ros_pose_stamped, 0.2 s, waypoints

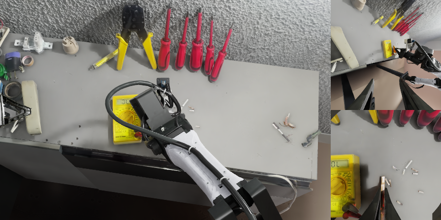R 383 11 28, 43 10 -90, 21 -98 -1, 7. L 292 304 194, 37 -65 -67, 6 -70 71, 50. Camera 76 -56 1023, 32 6 -94, 19 -98 0
right_pose: {position: {x: 0.3827, y: 0.0110, z: 0.0276}, orientation: {x: -0.968, y: -0.104, z: -0.226, w: 0.029}}
right_gripper: {position: 0.0068}
left_pose: {position: {x: 0.2922, y: 0.3039, z: 0.1935}, orientation: {x: 0.907, y: 0.101, z: 0.164, w: 0.374}}
left_gripper: {position: 0.0499}

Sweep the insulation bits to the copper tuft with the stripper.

right_pose: {position: {x: 0.3881, y: -0.0414, z: 0.0169}, orientation: {x: -0.971, y: -0.113, z: -0.209, w: 0.010}}
right_gripper: {position: 0.0000}
left_pose: {position: {x: 0.2922, y: 0.3038, z: 0.1935}, orientation: {x: 0.907, y: 0.100, z: 0.165, w: 0.374}}
left_gripper: {position: 0.0502}
